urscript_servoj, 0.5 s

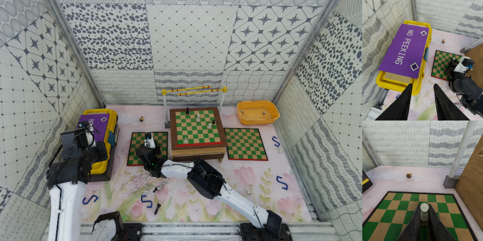R joints 60 163 124 20 53 15, 445 208 41, 97 9 -21, 9 -100 0, 12. L joints 12 51 62 -55 -3 -1, 252 371 270, 68 18 -71, 26 -97 0, 40. Camera -99 49 879, 63 -1 -78, 0 -100 1
servoj([1.0542, 2.8452, 2.1718, 0.3449, 0.9323, 0.2648]) # right
rq_move(218) # right
servoj([0.2047, 0.8893, 1.0794, -0.9615, -0.0560, -0.0136]) # left
rq_move(134) # left

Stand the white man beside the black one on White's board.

servoj([1.0651, 2.8651, 2.2087, 0.3211, 0.9402, 0.2724]) # right
rq_move(255) # right
